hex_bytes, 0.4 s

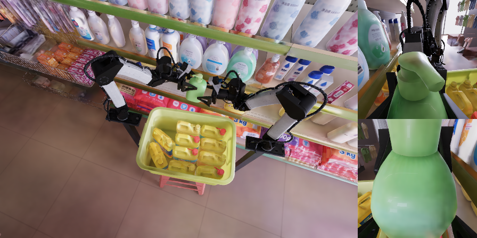R 122 755 564, -95 14 28, 29 2 96, 93. L 92 696 571, 95 5 -31, -31 2 -95, 61. Camera 1077, 0 89 46, 100 0 0

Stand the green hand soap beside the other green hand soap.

7E67EF87081A7EB80D00E800800800800801809C5F
